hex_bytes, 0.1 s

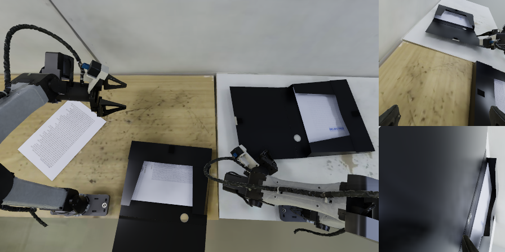R 261 700 122, 39 56 73, 44 -81 39, 44. L -225 537 290, 93 35 8, 17 -24 -96, 93. Camera 737, -2 95 33, 100 2 0

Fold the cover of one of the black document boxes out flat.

7E77AE7757F07EE7DB859800800800800800800007
